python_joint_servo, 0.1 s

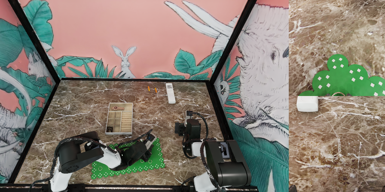R joints 3 86 19 34 8 0, 356 -312 57, 83 -10 -55, -7 -99 8, 91. L joints -70 119 46 39 -18 -10, 238 -107 16, 60 -60 -53, -71 -70 -1, 18. Camera -111 -60 884, 63 -1 -78, 1 -100 2
right.servo_j([0.054, 1.504, 0.335, 0.595, 0.142, -0.008])
right.gripper.move(0.091)
left.servo_j([-1.223, 2.082, 0.807, 0.689, -0.314, -0.182])
left.gripper.move(0.018)

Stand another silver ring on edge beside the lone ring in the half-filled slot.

left.servo_j([-1.189, 1.981, 0.815, 0.594, -0.281, -0.184])
left.gripper.move(0.014)
